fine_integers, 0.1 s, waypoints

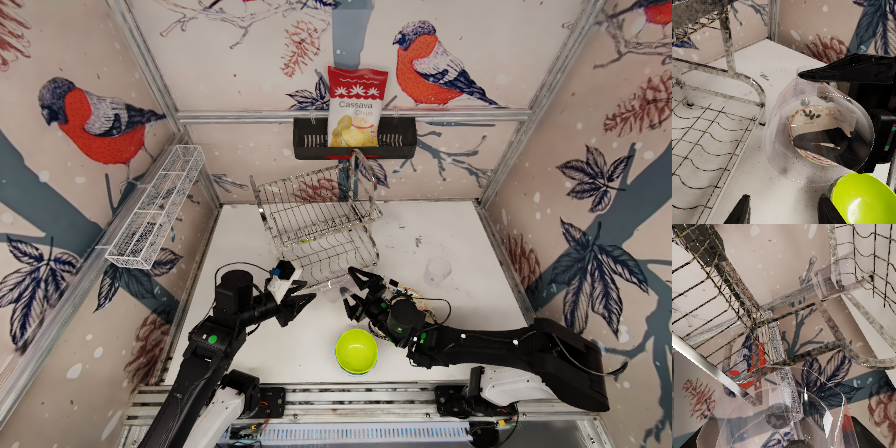R 239 31 241, 77 64 -3, -26 28 -92, 71. L 202 136 265, 51 -79 -35, -82 -57 10, 38. Camera -111 62 898, 64 0 -77, -1 -100 -1
23909,3057,24091,-12976,9570,-3772,7116,20201,13603,26505,19662,-9421,12894,3828

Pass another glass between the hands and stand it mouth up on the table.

23009,2170,22369,-13429,9769,-3743,3006,20119,13557,26550,19742,-9465,12739,3792
